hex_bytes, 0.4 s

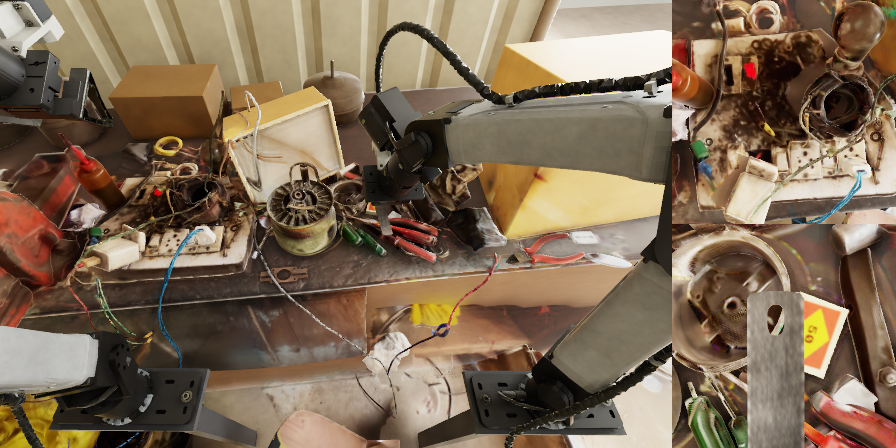R 82 452 418, -15 90 42, 98 9 15, 21. L -355 239 365, 0 88 47, 100 1 -1, 93. Camera 552, -1 79 62, 100 1 0

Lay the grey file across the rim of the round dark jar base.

9176BFAB46B3750AD7FFF800800800800800800000
